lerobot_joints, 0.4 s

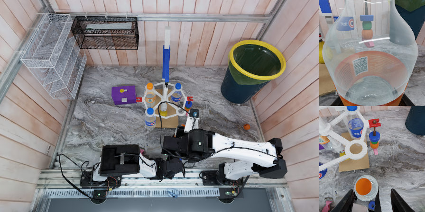R joints 81 79 82 -90 48 89, 158 -107 262, 74 -9 -67, -15 -99 -3, 50. L joints -86 114 43 57 -65 -13, 172 -91 110, 93 -36 -9, -36 -93 1, 56. Camera -130 20 947, 50 -1 -86, -1 -100 1
{"right_j1.pos": 81.0, "right_j2.pos": 79.3, "right_j3.pos": 82.2, "right_j4.pos": -90.1, "right_j5.pos": 48.3, "right_j6.pos": 88.5, "right_grip.pos": 55, "left_j1.pos": -86.5, "left_j2.pos": 114.1, "left_j3.pos": 43.1, "left_j4.pos": 56.8, "left_j5.pos": -64.9, "left_j6.pos": -13.5, "left_grip.pos": 62}

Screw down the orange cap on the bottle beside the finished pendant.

{"right_j1.pos": 81.0, "right_j2.pos": 79.3, "right_j3.pos": 82.2, "right_j4.pos": -90.1, "right_j5.pos": 48.3, "right_j6.pos": 88.5, "right_grip.pos": 55, "left_j1.pos": -85.6, "left_j2.pos": 116.4, "left_j3.pos": 45.8, "left_j4.pos": 57.5, "left_j5.pos": -63.3, "left_j6.pos": -10.5, "left_grip.pos": 17}
